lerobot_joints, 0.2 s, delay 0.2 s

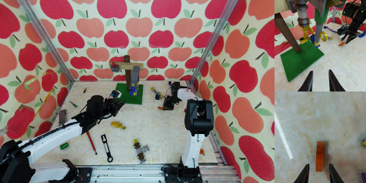R joints -1 120 88 -52 -19 -73, 421 -263 43, 13 32 -94, 95 -31 3, 36. L joints -34 79 49 7 8 9, 343 45 220, 69 -62 -37, -70 -71 -10, 29. Camera -59 -56 798, 65 0 -76, 0 -100 0
{"right_j1.pos": -1.4, "right_j2.pos": 119.9, "right_j3.pos": 88.2, "right_j4.pos": -51.6, "right_j5.pos": -19.1, "right_j6.pos": -73.4, "right_grip.pos": 38, "left_j1.pos": -34.2, "left_j2.pos": 79.0, "left_j3.pos": 49.1, "left_j4.pos": 7.4, "left_j5.pos": 7.8, "left_j6.pos": 8.7, "left_grip.pos": 31}

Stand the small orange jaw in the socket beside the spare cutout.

{"right_j1.pos": -1.1, "right_j2.pos": 121.7, "right_j3.pos": 87.5, "right_j4.pos": -49.8, "right_j5.pos": -19.4, "right_j6.pos": -72.1, "right_grip.pos": 39, "left_j1.pos": -34.2, "left_j2.pos": 79.0, "left_j3.pos": 49.1, "left_j4.pos": 7.4, "left_j5.pos": 7.8, "left_j6.pos": 8.7, "left_grip.pos": 30}
